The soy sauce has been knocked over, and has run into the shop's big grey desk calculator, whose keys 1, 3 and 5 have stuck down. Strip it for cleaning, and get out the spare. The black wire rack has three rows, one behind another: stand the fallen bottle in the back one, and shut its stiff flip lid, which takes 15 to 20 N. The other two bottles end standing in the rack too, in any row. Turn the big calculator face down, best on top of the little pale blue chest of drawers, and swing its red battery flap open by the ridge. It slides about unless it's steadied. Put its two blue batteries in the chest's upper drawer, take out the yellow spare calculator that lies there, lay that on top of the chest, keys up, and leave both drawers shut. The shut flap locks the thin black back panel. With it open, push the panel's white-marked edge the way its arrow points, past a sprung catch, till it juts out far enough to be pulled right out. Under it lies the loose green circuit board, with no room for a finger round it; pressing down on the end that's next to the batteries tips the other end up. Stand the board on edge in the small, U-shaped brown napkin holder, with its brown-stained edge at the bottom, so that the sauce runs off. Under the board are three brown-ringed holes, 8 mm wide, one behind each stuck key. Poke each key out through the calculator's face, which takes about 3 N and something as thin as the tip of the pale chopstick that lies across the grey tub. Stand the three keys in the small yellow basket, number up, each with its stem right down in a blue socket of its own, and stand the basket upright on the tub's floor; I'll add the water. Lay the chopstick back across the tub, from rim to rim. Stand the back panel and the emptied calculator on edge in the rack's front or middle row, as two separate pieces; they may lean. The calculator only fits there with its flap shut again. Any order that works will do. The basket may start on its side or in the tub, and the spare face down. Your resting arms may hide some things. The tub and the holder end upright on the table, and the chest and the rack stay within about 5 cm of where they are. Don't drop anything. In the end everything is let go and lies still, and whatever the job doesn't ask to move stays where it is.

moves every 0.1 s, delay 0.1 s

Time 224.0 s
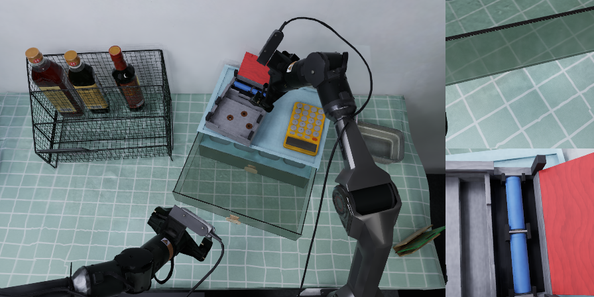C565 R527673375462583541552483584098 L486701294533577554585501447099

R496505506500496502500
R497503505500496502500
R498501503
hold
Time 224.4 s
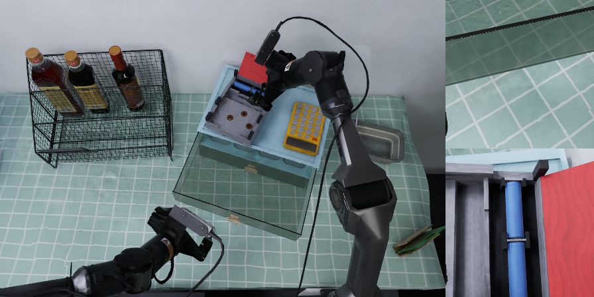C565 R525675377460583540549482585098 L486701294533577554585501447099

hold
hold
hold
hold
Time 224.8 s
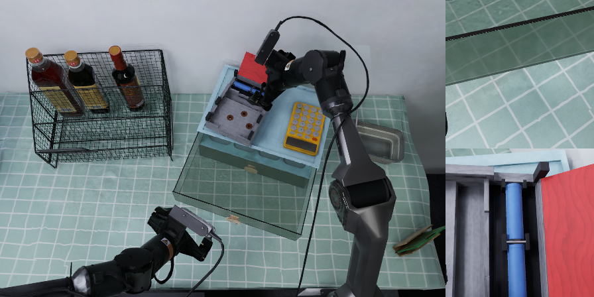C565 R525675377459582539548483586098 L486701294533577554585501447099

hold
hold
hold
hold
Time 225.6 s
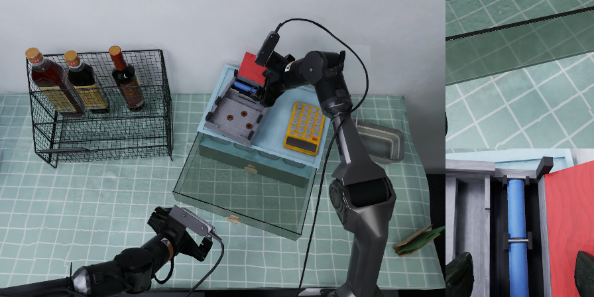C565 R525678377459583538548484586058 L486701294533577554585501447099

R500502502501500500468
R500497502502501500486
R500496501
R500501501
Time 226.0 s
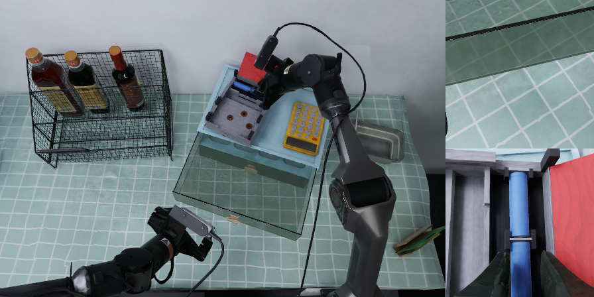C565 R525680377459583537547484587020 L486701294533577554585501447099

R500505501
R500508501
R500505501
R499503500
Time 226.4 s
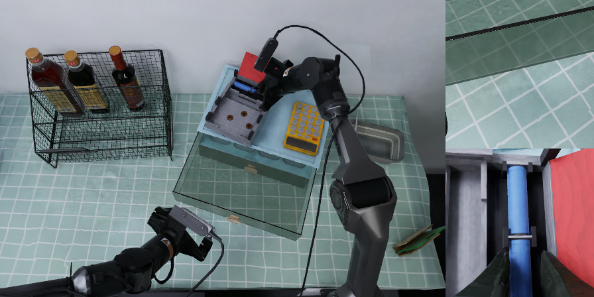C565 R525682377459583538548484586020 L486701294533577554585501447099

R499503500
R499505500
R499505500
R499503500
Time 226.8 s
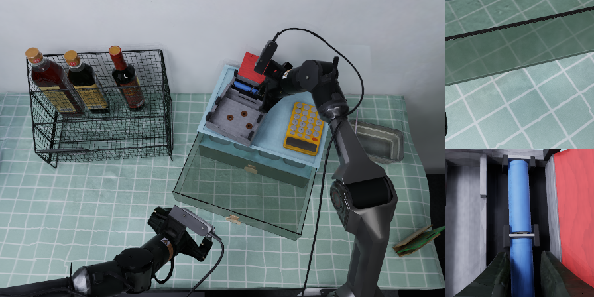C565 R525684377459583538548484586020 L486701294533577554585501447099

R500502499
R500502499
R500502499
R500502498
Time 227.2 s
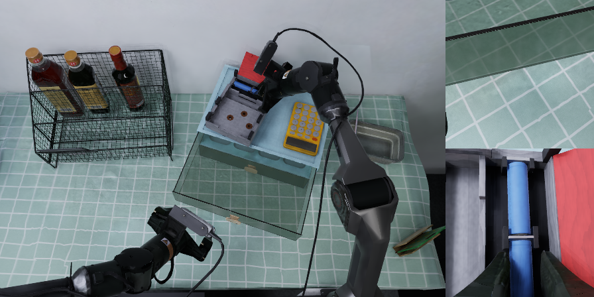C565 R525684378459582539548483586020 L486701294533577554585501447099

R500502499
R500502499
R500502499
hold
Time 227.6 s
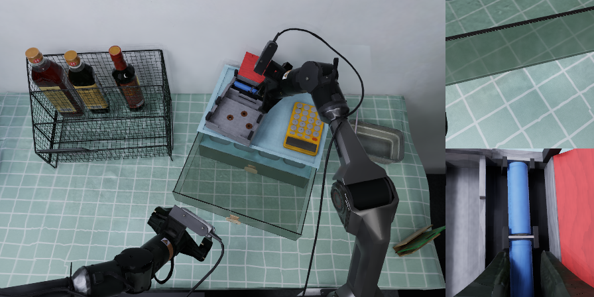C565 R525684378459582539548483586020 L486701294533577554585501447099

hold
hold
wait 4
R500501499499500500488
R500501499499500500488
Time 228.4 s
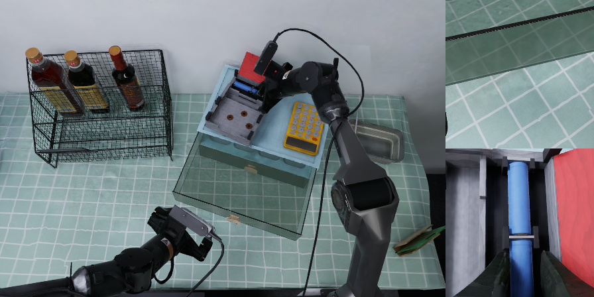C565 R525684378459582539548483586017 L486701294533577554585501447099

R500501500499500500495
R500500500500500500495
R500500500500500500495
R500500500500500500505
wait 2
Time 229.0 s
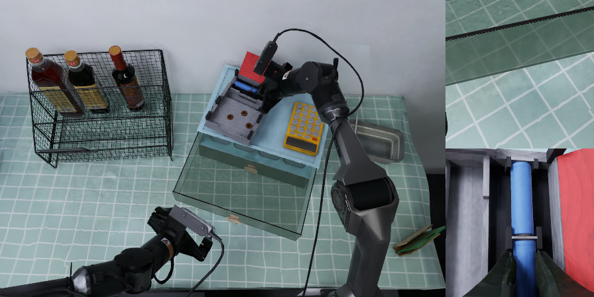C565 R525684377459582539548483586013 L486701294533577554585501447099

hold
R500492499
R500484499
R500477500
R500471501
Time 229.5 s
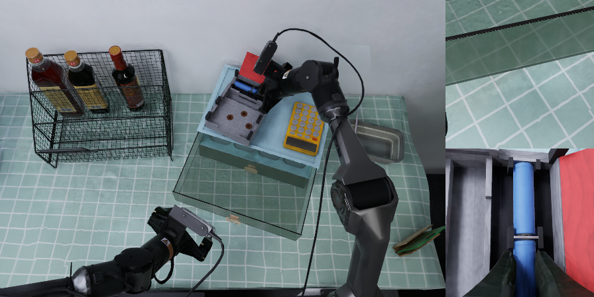C565 R525683377459583538548485587013 L486701294533577554585501447099

R500477501
R501486502
R501493503
R501494504
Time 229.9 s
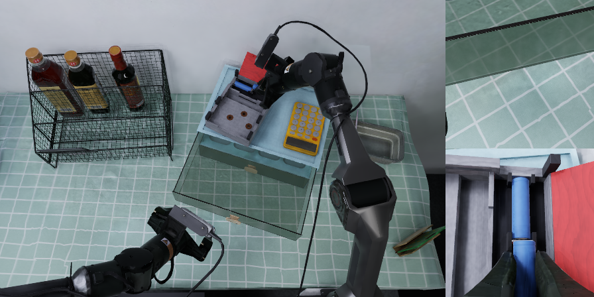C565 R525678376459583537547485587013 L486701294533577554585501447099

R493478495503500502500
R485463487504500504500
R477467475502498505500
R472474467500496505500
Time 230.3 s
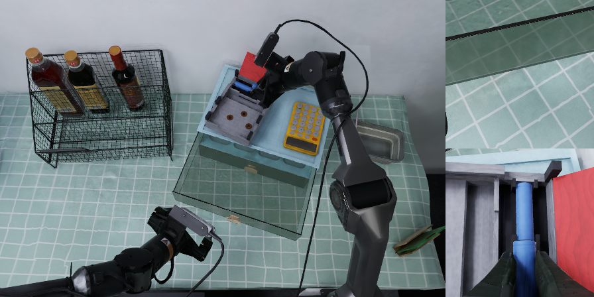C565 R524675374458583537548486586013 L486701294533577554585501447099

R470485464497495505500
R472493463496496505500
R474497461496497506500
R475496461497497506500
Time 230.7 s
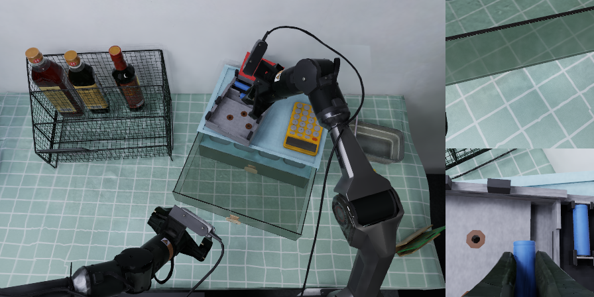C565 R516671362453583531544491589013 L486701294533577554585501447099

R477497462499498506500
R480498461499498506500
R482500461499498506500
R483505463499498505500
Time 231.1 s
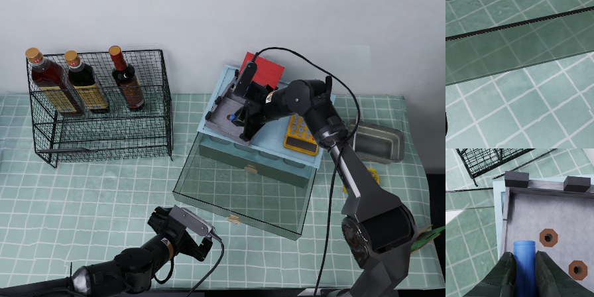C565 R510673348450583525541498591013 L486701294533577554585501447099

R483510464500498504500
R484513465500498504500
R486517468501497502500
R487520471502496501500
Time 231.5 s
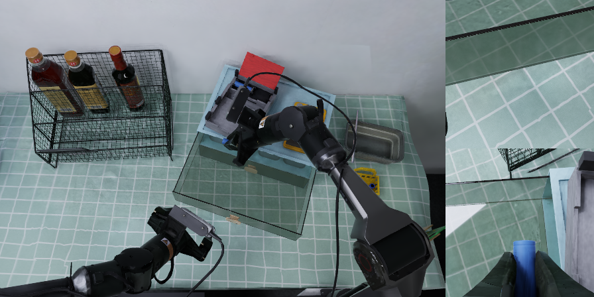C565 R505679335447583520538502592013 L486701294533577554585501447099

R489522473502496501500
R491527479502497501500
R493530484503497501500
R494528489503498501500
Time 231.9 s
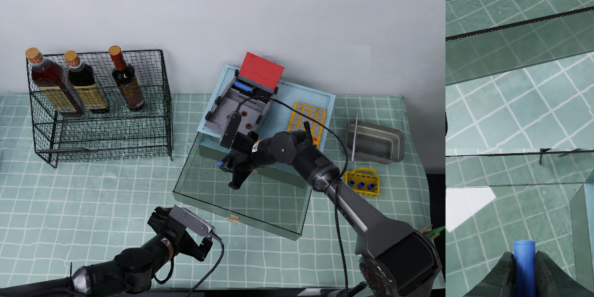C565 R503689325448584516534503594013 L486701294533577554585501447099

R495527495503499502500
R495524500503500502500
R496522503503500502500
R496520503
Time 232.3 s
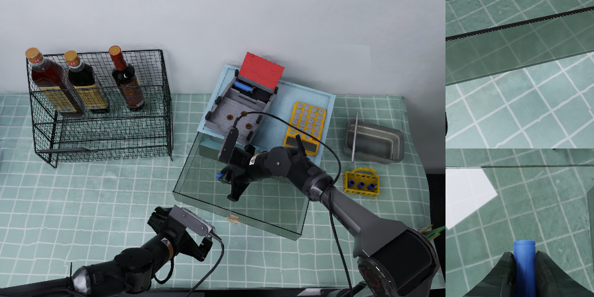C565 R503699322448584516533502595013 L486701294533577554585501447099

R497515503
R497512503
R498510503
R498509502
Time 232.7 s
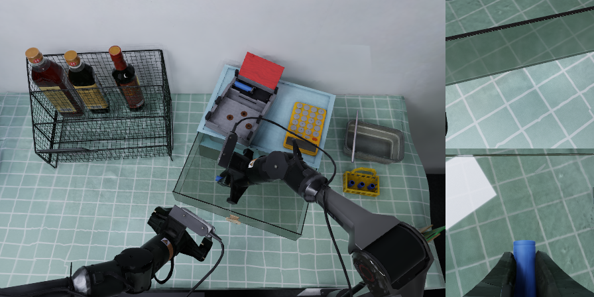C565 R502704322447583517532502595013 L486701294533577554585501447099

R498509502
R498509502
R498509502
R498507502
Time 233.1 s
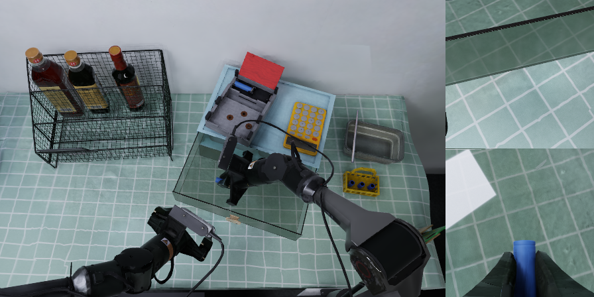C565 R502708322447583517532502595013 L486701294533577554585501447099

R499504502
R499502502
R499501502
R499501502
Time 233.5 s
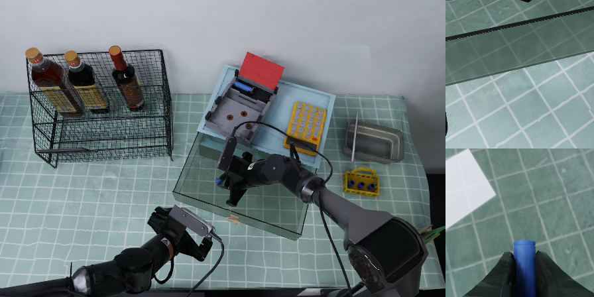C565 R502709322447583517532502595013 L486701294533577554585501447099

hold
hold
hold
hold
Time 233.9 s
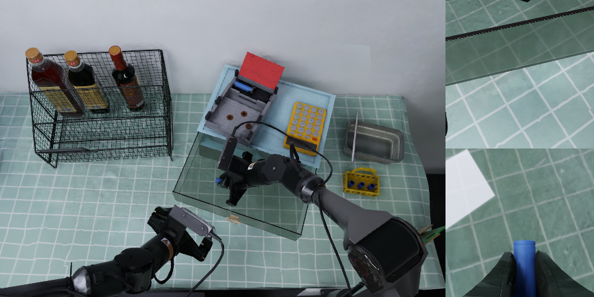C565 R502709323446583517532501595013 L486701294533577554585501447099

hold
hold
hold
R500499499499500500514
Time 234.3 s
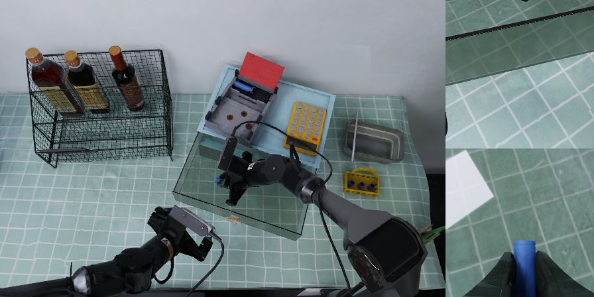C565 R502709323446582518533501595013 L486701294533577554585501447099

R500499498499499500513
R500499498499499500507
R500499498
R506478496
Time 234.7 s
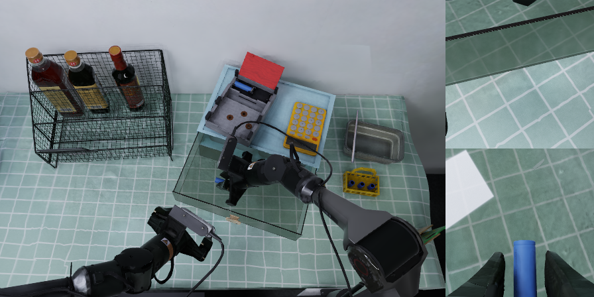C565 R502709323446582518533501595025 L486701294533577554585501447099

R512457495
R514439498
R516432504
R510438519502502500500
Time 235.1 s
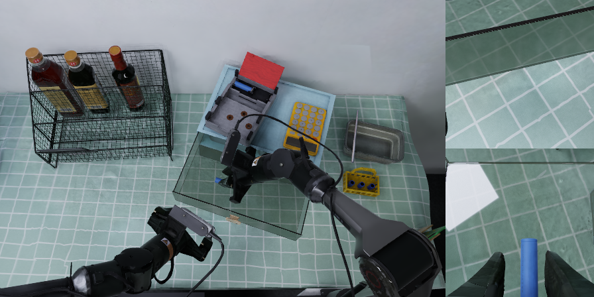C565 R504697322445582516531502595025 L486701294533577554585501447099

R505444532503503500500
R503458540504504500500
R503471541503504499500
R504480540502504498500
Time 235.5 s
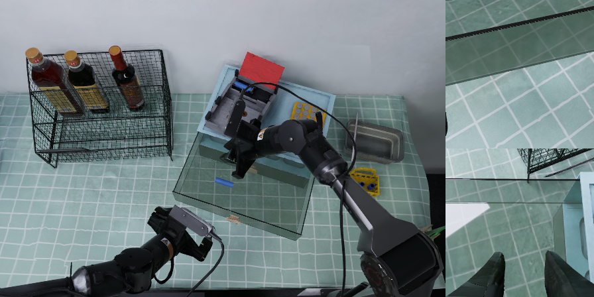C565 R504679332444581520533499595025 L486701294533577554585501447099

R505485541502505498500
R506488543503505498500
R507489544504505498500
R509492545504505498500
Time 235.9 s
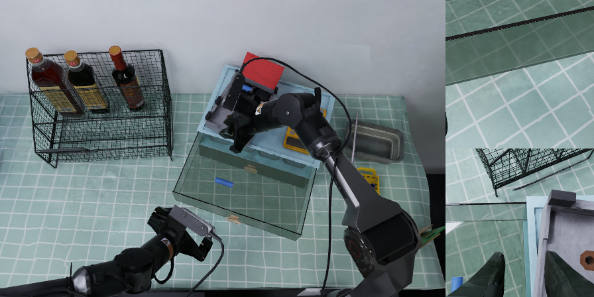C565 R503674345446580525536496593025 L486701294533577554585501447099

R511494545504506498500
R512495544504506498500
R515497544504506498500
R517498544504506498500
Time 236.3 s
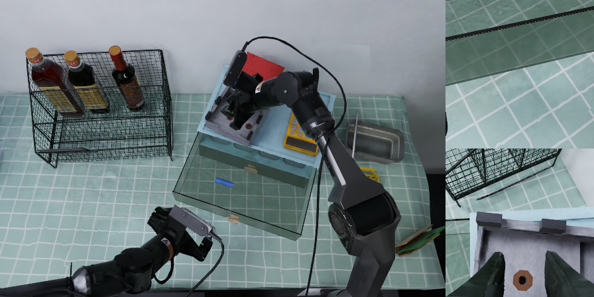C565 R505673362448580531541491591025 L486701294533577554585501447099

R518499541504506498500
R515499529503505498500
R515499523503505499500
R514499521503505499500
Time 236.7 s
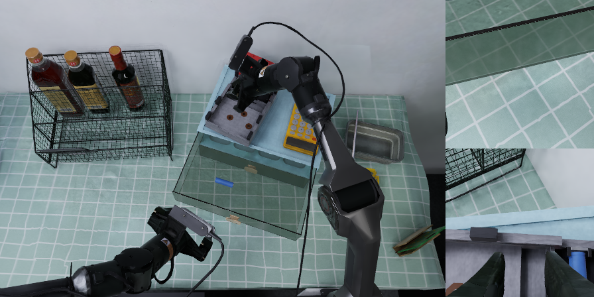C565 R508674372450579536544488589025 L486701294533577554585501447099

R514498521503505499500
R514499519502505499500
R513499515502504499500
R512498512502503499500
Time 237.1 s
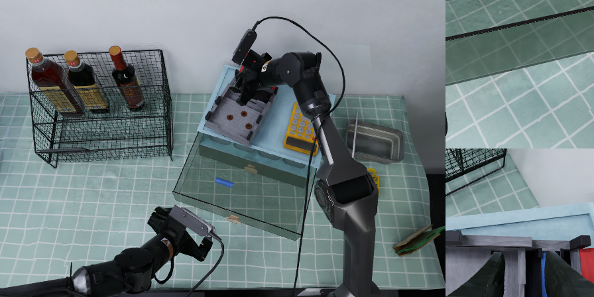C565 R510675377452578539547486587025 L486701294533577554585501447099

R511497512502503499500
R511497511502503499500
R511498511502503499500
R510498510502503499500
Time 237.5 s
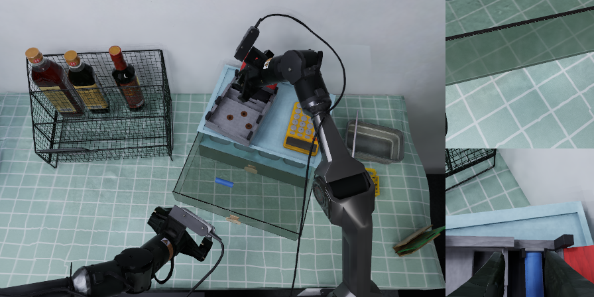C565 R511675380452578541548485586025 L486701294533577554585501447099

R509497508501503499500
R508497505
R508496503
R507496503
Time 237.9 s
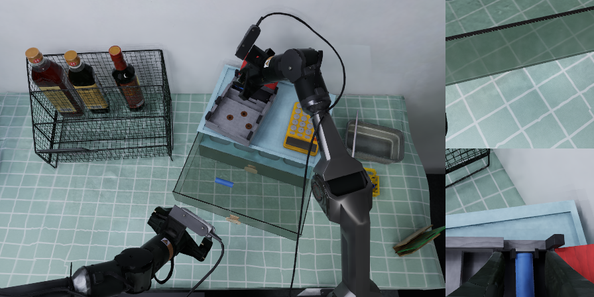C565 R512676382453578541549484586025 L486701294533577554585501447099

R507496503
R507496503
R506497502
R504497501
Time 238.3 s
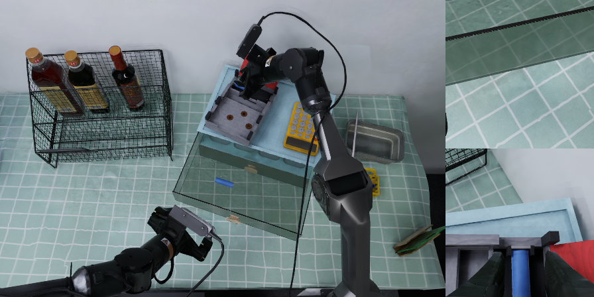C565 R513675382454578542550484585025 L486701294533577554585501447099

R502498500
R500498500
R500498500
R500498500
R500498500
R500498500
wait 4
R500507500500500500494
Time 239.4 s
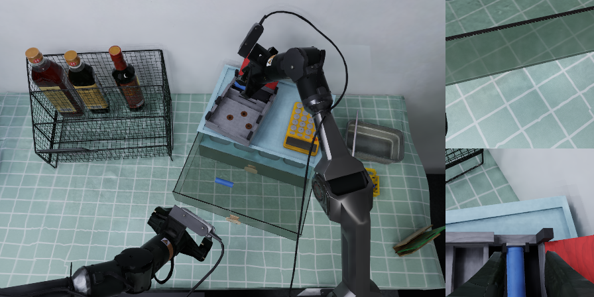C565 R514675383454578543551484585025 L486701294533577554585501447099

R501514501500500500494
R501516502
R500511503
R498505502
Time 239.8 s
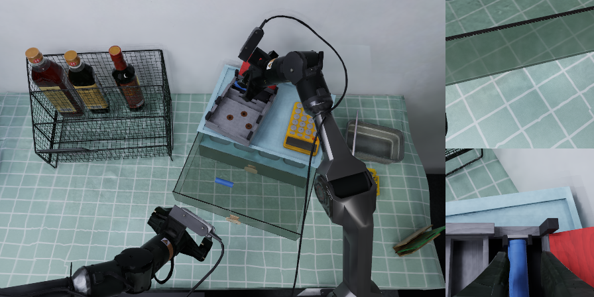C565 R515679383455579542551484584020 L486701294533577554585501447099

R497505501
R497507501
R497510501
R497508501
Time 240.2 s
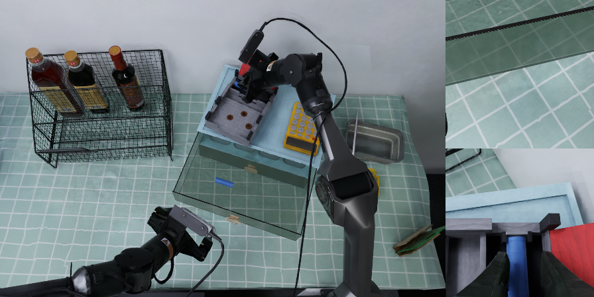C565 R515680383456579542551483584020 L486701294533577554585501447099

R497507501
R497507501
R497508501
R497508501
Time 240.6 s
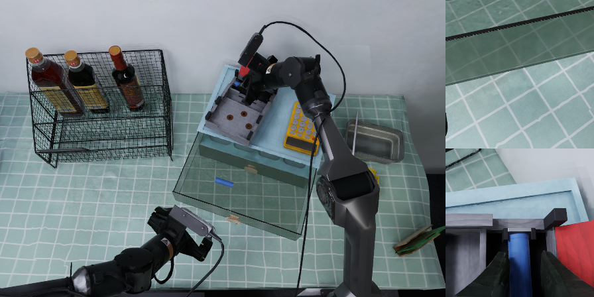C565 R515683383456579542551483584020 L486701294533577554585501447099

R497506501
R497503501
R497501500
R497501500
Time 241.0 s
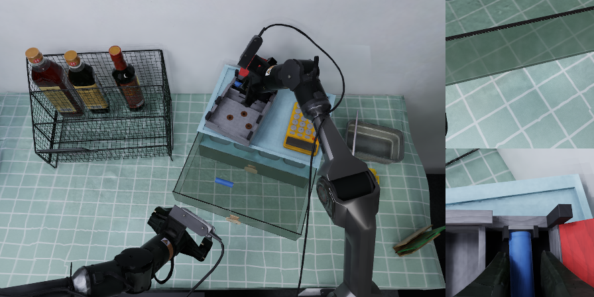C565 R515684383456579542551483584020 L486701294533577554585501447099

R497501500
R497501500
R498501500
hold
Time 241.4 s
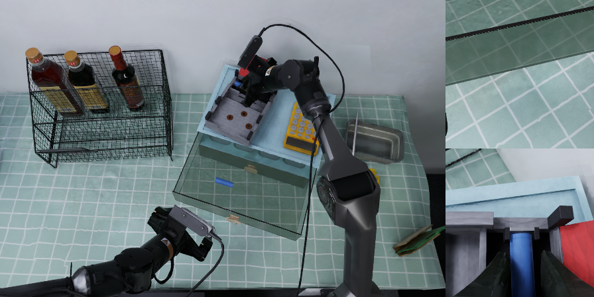C565 R515685383455578543551483584020 L486701294533577554585501447099

hold
R499500500500500500488
R500500500500500499488
R500500500500500499495
